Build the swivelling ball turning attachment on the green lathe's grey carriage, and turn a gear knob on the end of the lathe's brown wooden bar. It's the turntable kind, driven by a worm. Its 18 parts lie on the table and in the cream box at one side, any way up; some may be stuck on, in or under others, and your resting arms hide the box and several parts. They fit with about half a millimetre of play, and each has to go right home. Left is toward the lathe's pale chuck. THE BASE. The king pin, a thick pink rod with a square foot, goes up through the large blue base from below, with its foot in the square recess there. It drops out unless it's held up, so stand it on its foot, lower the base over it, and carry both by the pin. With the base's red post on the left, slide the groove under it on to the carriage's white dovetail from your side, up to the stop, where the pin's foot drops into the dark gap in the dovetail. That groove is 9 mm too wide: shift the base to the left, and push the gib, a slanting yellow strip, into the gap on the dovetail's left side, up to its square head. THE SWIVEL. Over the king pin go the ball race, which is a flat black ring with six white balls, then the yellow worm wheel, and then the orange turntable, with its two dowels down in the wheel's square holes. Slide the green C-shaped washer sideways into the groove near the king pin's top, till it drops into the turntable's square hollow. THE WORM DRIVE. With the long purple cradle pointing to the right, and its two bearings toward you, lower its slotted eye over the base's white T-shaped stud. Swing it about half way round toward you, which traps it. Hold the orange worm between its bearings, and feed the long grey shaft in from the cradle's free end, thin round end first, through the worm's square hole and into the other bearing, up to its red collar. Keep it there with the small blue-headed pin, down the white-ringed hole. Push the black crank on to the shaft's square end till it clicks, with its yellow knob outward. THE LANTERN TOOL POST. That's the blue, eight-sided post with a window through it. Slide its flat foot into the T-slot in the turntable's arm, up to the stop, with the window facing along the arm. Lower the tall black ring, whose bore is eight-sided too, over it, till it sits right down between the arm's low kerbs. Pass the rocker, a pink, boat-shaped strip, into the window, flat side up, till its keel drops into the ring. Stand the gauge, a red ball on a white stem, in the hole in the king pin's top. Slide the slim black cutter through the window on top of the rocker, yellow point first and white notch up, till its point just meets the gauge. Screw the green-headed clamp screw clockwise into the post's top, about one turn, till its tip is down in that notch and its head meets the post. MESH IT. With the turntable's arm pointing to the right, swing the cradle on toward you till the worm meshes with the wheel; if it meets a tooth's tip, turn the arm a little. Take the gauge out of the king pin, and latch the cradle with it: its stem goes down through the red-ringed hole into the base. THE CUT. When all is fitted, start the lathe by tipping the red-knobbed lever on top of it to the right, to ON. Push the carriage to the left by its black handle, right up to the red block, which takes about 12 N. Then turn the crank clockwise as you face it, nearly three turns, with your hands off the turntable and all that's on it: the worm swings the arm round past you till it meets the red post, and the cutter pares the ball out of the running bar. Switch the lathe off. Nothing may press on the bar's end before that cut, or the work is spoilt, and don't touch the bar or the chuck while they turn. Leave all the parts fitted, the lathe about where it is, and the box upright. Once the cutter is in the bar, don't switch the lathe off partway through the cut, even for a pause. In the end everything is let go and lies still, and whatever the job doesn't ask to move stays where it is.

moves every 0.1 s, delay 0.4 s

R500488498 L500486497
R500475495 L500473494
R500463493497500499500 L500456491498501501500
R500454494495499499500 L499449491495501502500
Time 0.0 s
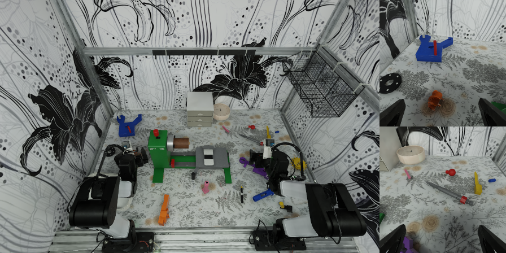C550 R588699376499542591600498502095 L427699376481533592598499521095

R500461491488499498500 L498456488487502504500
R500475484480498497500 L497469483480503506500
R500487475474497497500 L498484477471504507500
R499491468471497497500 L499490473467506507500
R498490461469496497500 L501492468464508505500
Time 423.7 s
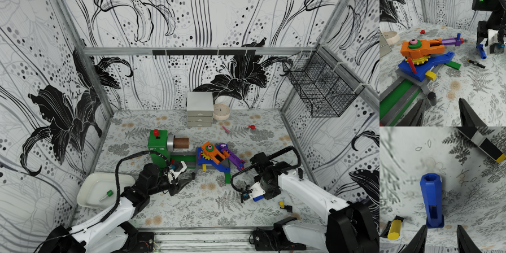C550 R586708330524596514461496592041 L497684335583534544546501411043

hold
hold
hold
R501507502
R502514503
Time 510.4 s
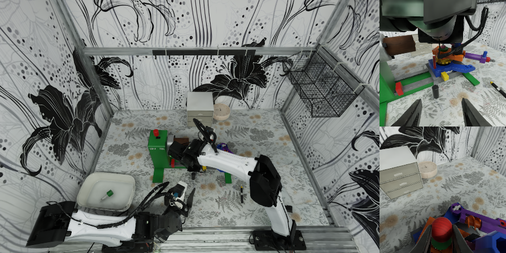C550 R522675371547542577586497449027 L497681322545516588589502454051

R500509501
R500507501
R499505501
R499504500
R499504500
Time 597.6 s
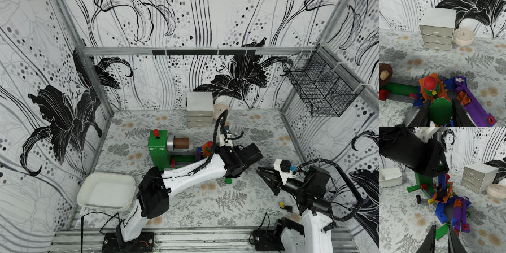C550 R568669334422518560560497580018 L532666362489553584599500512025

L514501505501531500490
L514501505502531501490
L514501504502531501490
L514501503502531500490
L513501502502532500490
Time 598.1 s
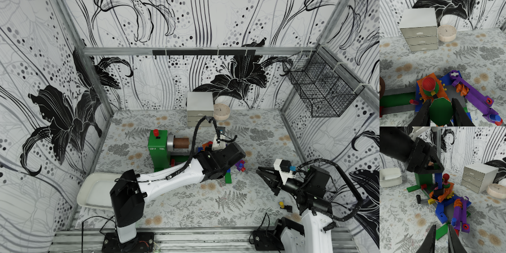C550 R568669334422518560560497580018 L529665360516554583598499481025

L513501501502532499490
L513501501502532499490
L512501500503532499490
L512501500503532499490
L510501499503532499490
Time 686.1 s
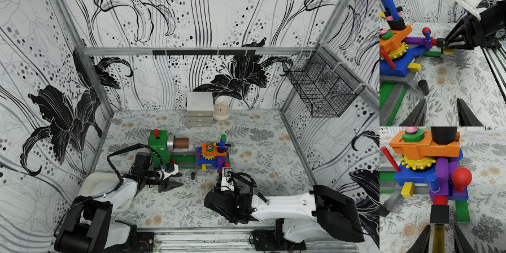C550 R535699335499554584600502500032 L489692333593535508509501400038

R499491500503502500500
R499491500503501501500
R498491500503501501500
R499493500
R499495500
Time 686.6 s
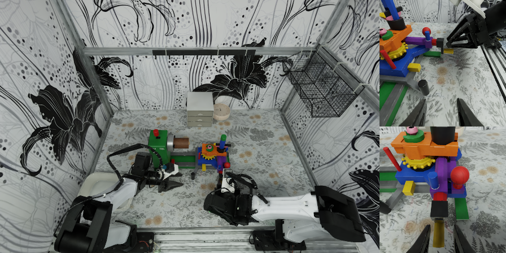C550 R536698333500554584600502499032 L489692333593535508509501400038

R500497500
hold
hold
hold
hold
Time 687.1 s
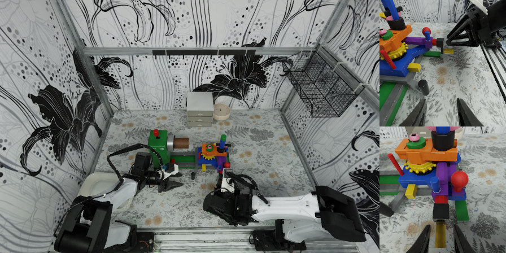C550 R535696334500552586600503498032 L489692333593535508509501400038

R493501492498502500500 L500491504500500502500
R486502484496504500500 L500482507501500504500
R475505478496509498500 L499466511502501506500
R473512475497515495500 L497457511502502508500
R475526502497518493469 L496452509499503510500
R480536530498519493469 L495454505496504512500
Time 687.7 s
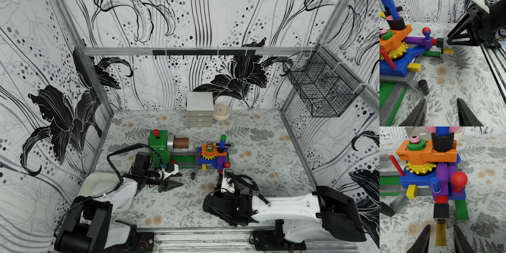C550 R534695332500552586600504498032 L489691334593535508508501400038

R494539552498517493488 L495456501494506513500
R498537558498513494500 L494461499491507514500
R498528549499506496500 L492468494490507514500
R496521542499502497500 L491472490489508513500
R496515526499499497500 L490483488488508510500
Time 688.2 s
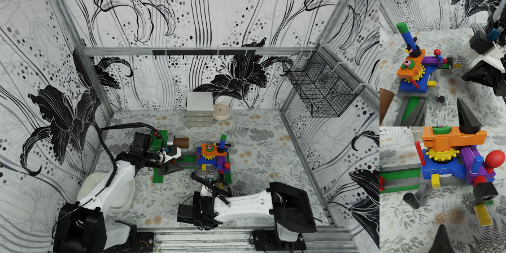C550 R517700332513555583598503483000 L491668342591541508503512401038

R497512515498498497500 L490491490488509507500
R499511506498498496500 L491502489489506505500
R500512503498499496500 L493506489491504503500
R502512502498499496500 L495505489493502502500
R503512502497500496500 L496503493495501501500
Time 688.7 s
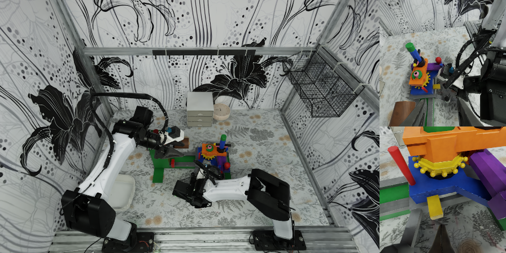C550 R516706348522554581596502473000 L491650345586551498492510401038

R503511502498500496500 L497502496496500501500
R504508501498500497500 L497502497496500501500
R502504501 L498501498497500501500
hold
hold
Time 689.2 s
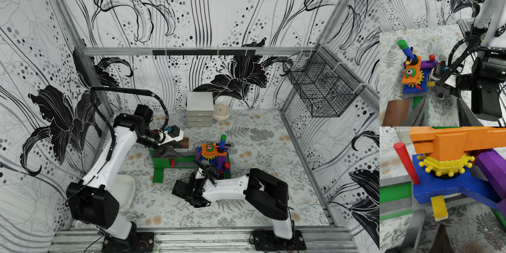C550 R515708349522554581597500474000 L490650343584553492488505401038

hold
hold
hold
R500500502
R501500505
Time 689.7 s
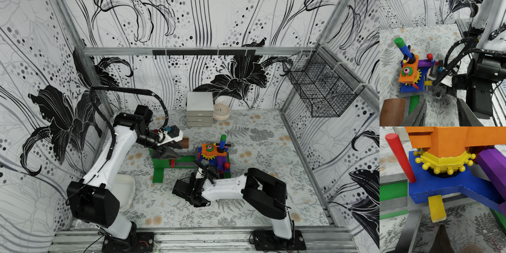C550 R516709349523554581597497474000 L489650342584553490487502401038

R501500508
R500500509
R500500509
R499499509
R499499511
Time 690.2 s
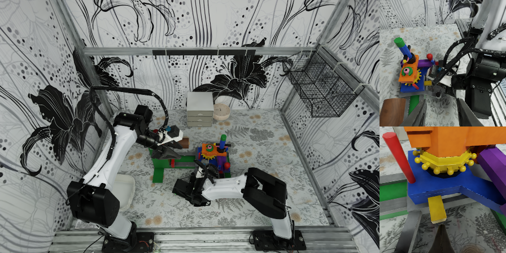C550 R516709350523555580597497474000 L489650342584553490487501401038

R500498514501501502500
R500498514502502503500
R500497513503503504500
R500500500500500500500
hold
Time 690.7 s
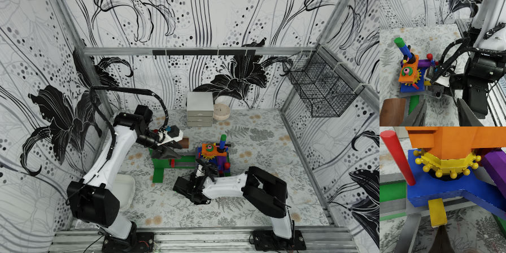C550 R517710351523556579597494476000 L489650342584553490487501401038

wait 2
R497494486503501502500 L491493510499493505500
R494489472505502504500 L482485519499486509500
R486474453507498504500 L466484532498473514500
R478459438509494504500 L455491537495464516500
R471444438511488503500 L447501541493457515500
R470433444513485504500 L444504542495453513500
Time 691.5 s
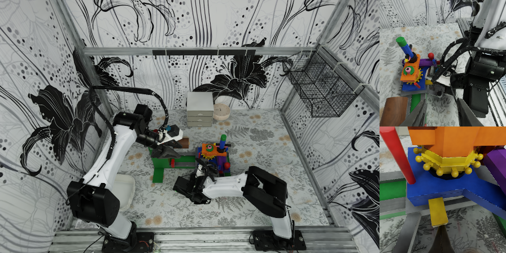C550 R516710350523557579597494476000 L488649344583555493490503401038

R466425457516482504500 L448505538498456509500
R460423465518479503500 L453508534500459505500
R455423474520478501500 L463514527501466501500
R451423480522478500500 L471517523502472499500
R453432494521481501500 L482508516504482499500
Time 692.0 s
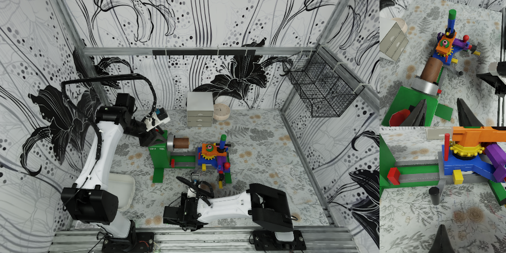C550 R503699327507552585600500492000 L471647359568569525535499406038

R457439506519484502500 L490498512506490500500
R466451518516488503500 L496491508506495500500
R475461527514491503500 L498492503505497500500
R484467531513494504500 L499493500504498500500
R488467527511494505500 L499494500504498500500
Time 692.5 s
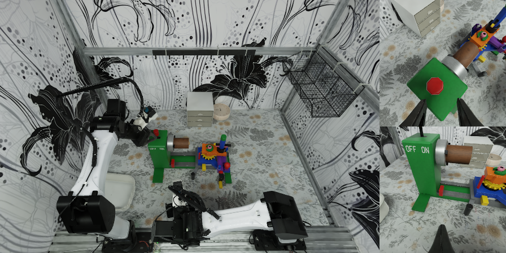C550 R485678319481535592598499520000 L459655367553573544566497425038

R490471513508494506500 L499495499503499500500
R492473503505495507500
R494477497503496507500
R497481496501497507500 L500502500
R499484496501497506500
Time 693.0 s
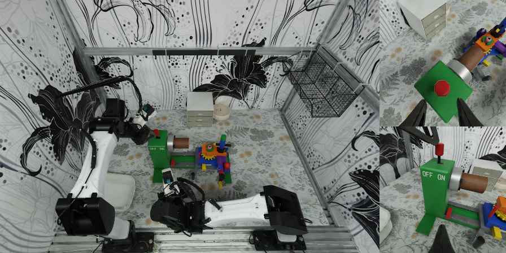C550 R478672330474523594596492528000 L459653368552571548568500427038

R499485496500498506500
R500487496500498506500
R500490497500499504500
R499495498
hold
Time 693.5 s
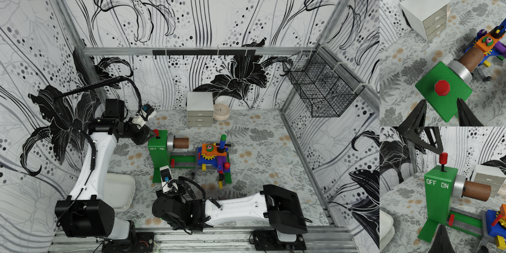C550 R476669331472520594595493530000 L458652368552570549568501427038

R500503499
R500503499
R500503499
R500503499
R500503499
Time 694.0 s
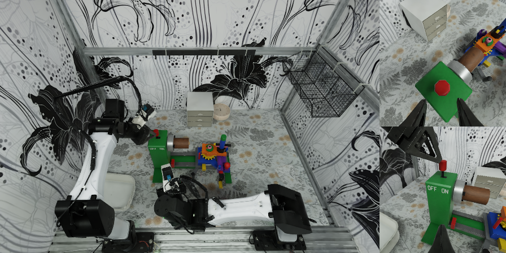C550 R476665331470518594595498531000 L458652368552570549568501427038

R500503499
R500503499
R500502499
R500503499
R500502499
R500502500
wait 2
L504507504
L507511507500500501500
L508514510
L509512512
L506508512
L505507512
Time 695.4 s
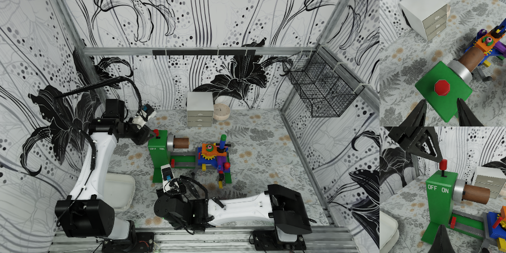C550 R476665331470518594595497531000 L459653368552571549568500427038

L505507511
L506508511
L507509510
L507509511
L505506509
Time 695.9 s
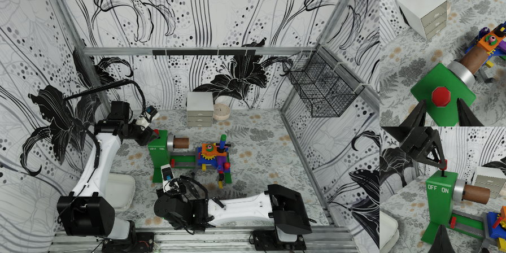C550 R476665331470518594595497531000 L461657370551571549568501427038

L503504508
L502502506
L502503505
L502503505
L502503505
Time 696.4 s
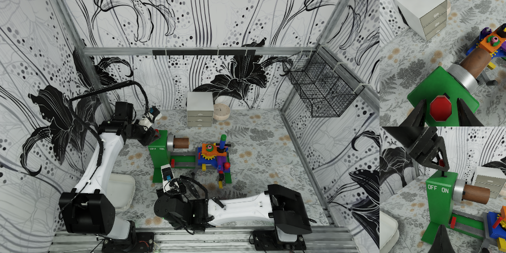C550 R476665331470518594595497531000 L462659372551571549568501427038

L502502504
L501501503
hold
hold
hold
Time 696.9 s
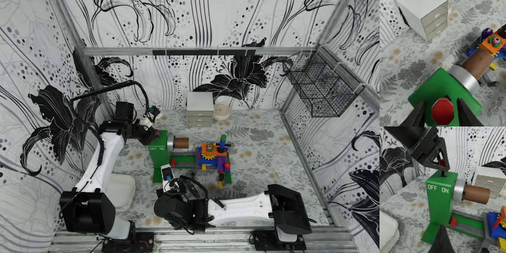C550 R476665331470518594595497531000 L463660373551571549569501427038

hold
L501500499
L502500498
L501500498501500500471
L501500498501500500471
L500499499501499501484
L498499500501499501488
L498499500501499501488
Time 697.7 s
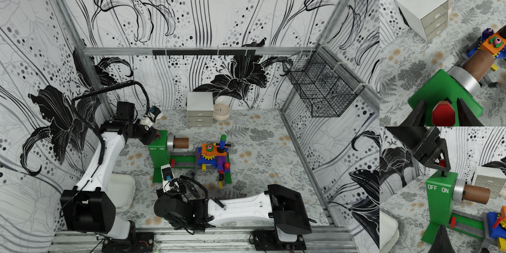C550 R476665331470518594595497531000 L463660373551571549569501427032

L498498500501499501488
L498499500
hold
hold
hold
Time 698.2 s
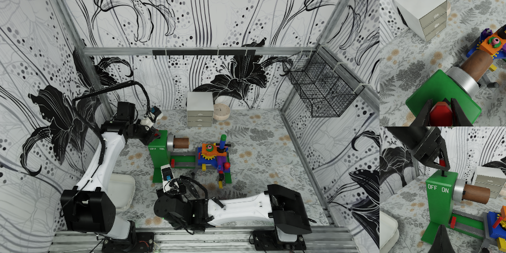C550 R476665331470518594595497531000 L464660373551571549568500427022

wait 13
L501500499500500506490
L503501500500500512490
L504502500500500517490
L504502500500500520490
L503503500499500520490
L503503500498500520490
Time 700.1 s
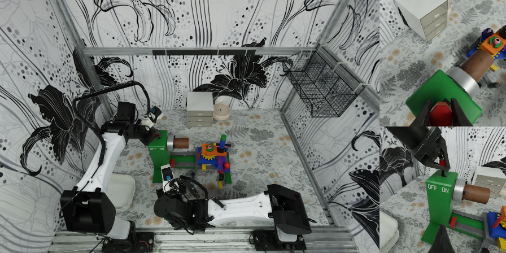C550 R476665331470518594595497531000 L464660373551571549569501427022

L503504500498500520490
L503504500498499520490
L502504500498499520490
L502504500498499520490
L502505500498499520490
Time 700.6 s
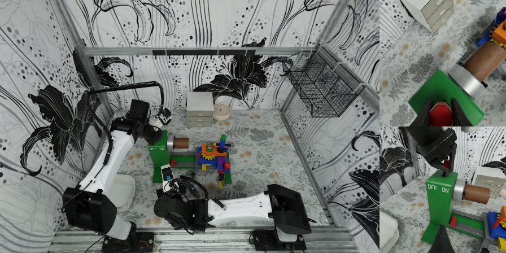C550 R476665331470518594595497531000 L466661373530580551566521428022

L501505500498499520490
L500504500498499514490
L499503500498499509490
L499503500498500507490
L499503500498501506490
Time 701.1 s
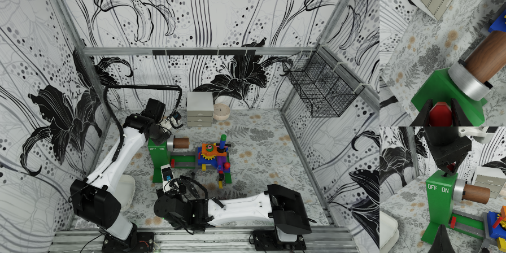C550 R476665331470518594595497531000 L468662373509585551559537428022

L499503500498501506490
L499503500498501506490
L499503500498501505490
L499503500498502504490
L499503500499502503490
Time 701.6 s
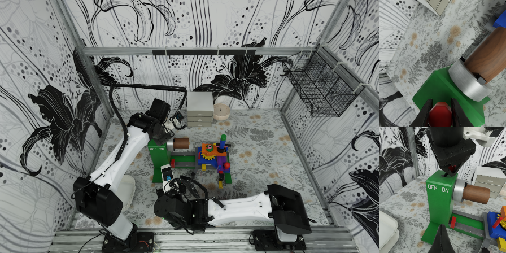C550 R476665331470518594595497531000 L468663373504586551558540429023

L500503500499502502490
L500502500499502502490
L500502500499502502490
L500502500499502502490
L500502500
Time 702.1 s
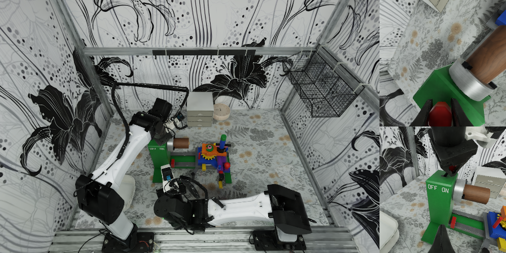C550 R476665331470518594595497531000 L468663373501586550557541429023

L500502500
L500502500
L500502500
L500502500
L500502500
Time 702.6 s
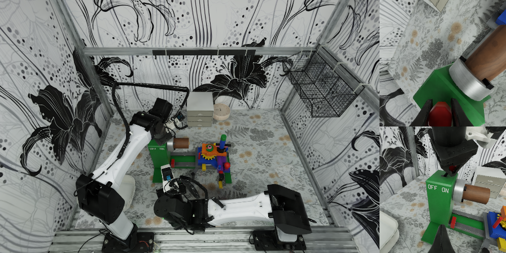C550 R476665331470518594595497531000 L468663373500587550557541429023

L500502500
L500502500
L500502500
L500502500
L500502500
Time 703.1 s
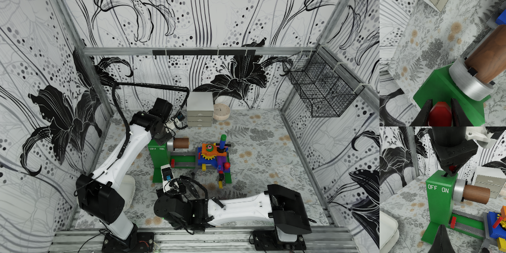C550 R476665331470518594595497531000 L468663373500587550557541429023

L500502500
L500502500
hold
L500502500
hold
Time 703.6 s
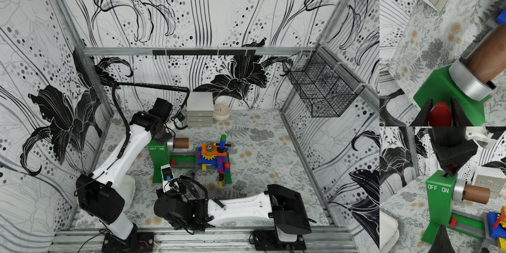C550 R476665331470518594595497531000 L468663373500587550556541428023

L500502500500501500514
L500502500500500500511
L500502500500497497508
L504498498500492490500
L505498498500491488500
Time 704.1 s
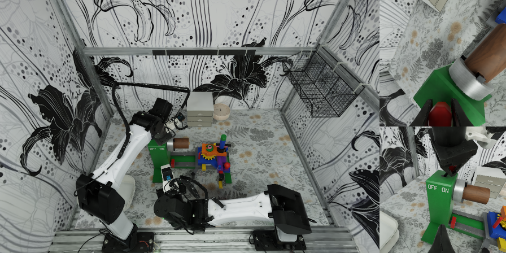C550 R476665331470518594595497531000 L468663373500587550554542427024

L506498498500491488500
L506488492500491489500
L506479486500492489500
L505469481500493491500
L503460479502493492500
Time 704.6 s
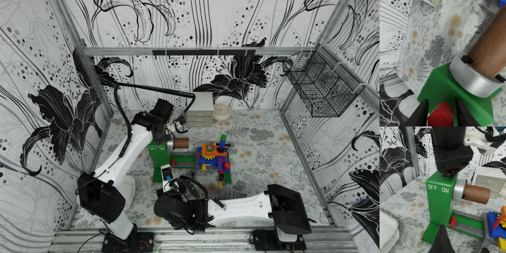C550 R476665331470518594595497531000 L466664374495587550544546423034

L503464484503494493500
L502474488503494493500
L500484492502494494500
L501487495502494494500
L501486496503494494500
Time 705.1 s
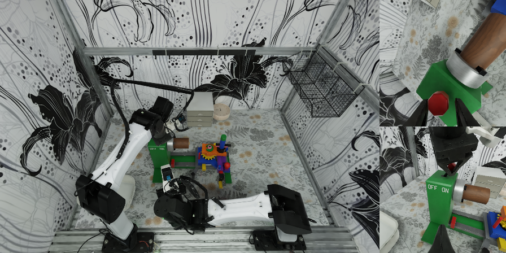C550 R476665331470518594595497531000 L468659370498588548548543424034

L502485497504494494500
L502486498504495495500
L502488499504496496500
L501493500502497497500
hold
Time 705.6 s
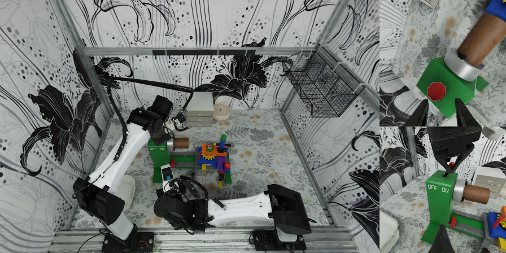C550 R476665331470518594595497531000 L467657368498588547550542424034

hold
L500502501
L500502501
L500502501
L500502501
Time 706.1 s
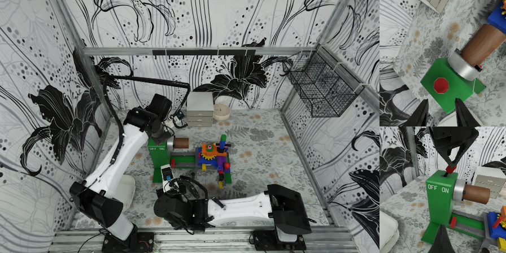C550 R476665331470518594595497531000 L468653367500586550555542428034

L500502501
L500502501
L500502501
L500502501
L500502501
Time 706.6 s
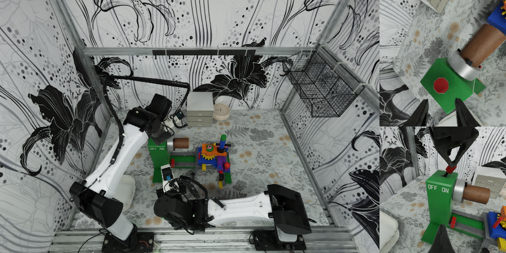C550 R476665331470518594595497531000 L468653367500586550555542428034

L500502501
L500502501
L500502501
L500502501
hold
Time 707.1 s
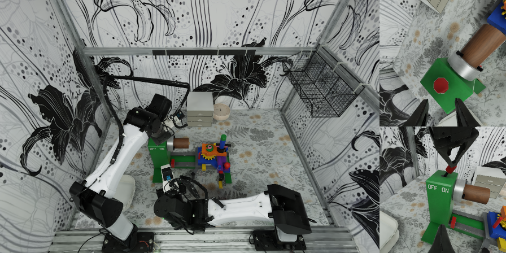C550 R476665331470518594595497531000 L468653367500586550555542428034

hold
hold
hold
hold
hold
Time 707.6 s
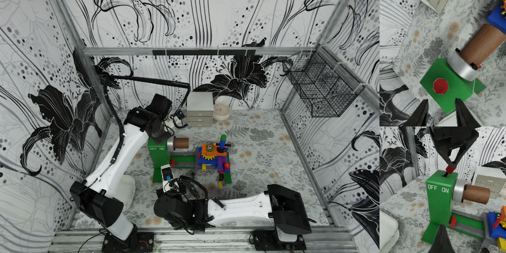C550 R476665331470518594595497531000 L468653368500587550555542428034

hold
hold
hold
hold
hold
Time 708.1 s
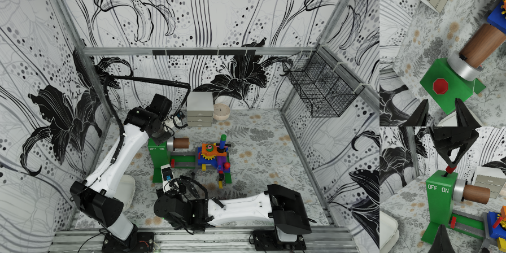C550 R476665331470518594595497531000 L468653368500587550555542428034

hold
hold
hold
hold
hold
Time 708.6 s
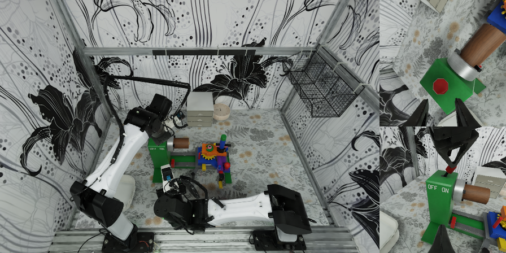C550 R476665331470518594595497531000 L468653368500587550555542428034

hold
hold
hold
hold
hold
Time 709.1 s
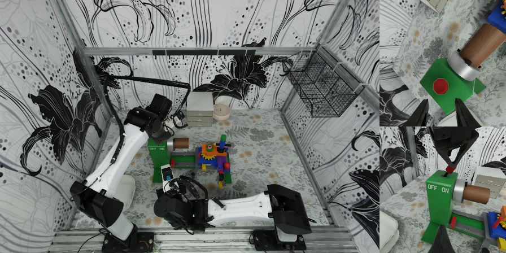C550 R476665331470518594595497531000 L468653368500587550555542428034

hold
hold
hold
hold
hold
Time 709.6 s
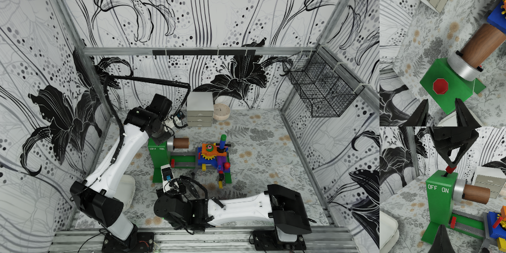C550 R476665331470518594595497531000 L468653368500587550555542428034

hold
hold
hold
hold
hold
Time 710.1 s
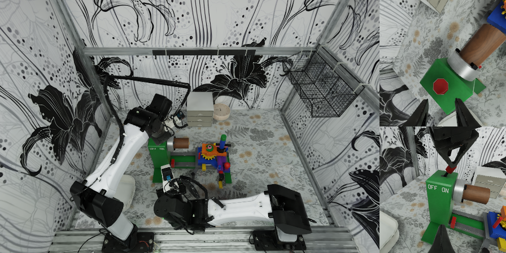C550 R476665331470518594595497531000 L468653368500587550555542428034

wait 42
R508511508496496495500 L488502491493504498500
R516522517493491490500 L475504483487507496500
R529541524486485483500 L460507467479512490500
R540550529481481480500 L455507452476517484500
R543552524476477481538 L459509440480520473500
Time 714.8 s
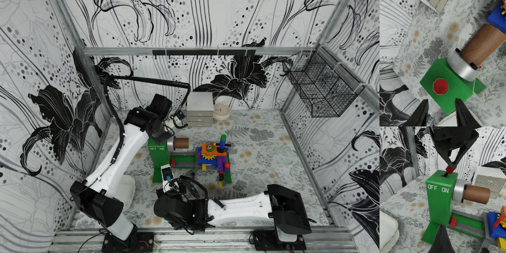C550 R476665331469518593595497532000 L468653368500587550555541427034

R541555517473474483538 L467513432485522465500
R535554506472474486524 L480516436496519461500
R531552499472474489500 L491514447507516460500
R523542491475476493500 L502508461516512464500
R519532487478478497500 L506500474523508468500
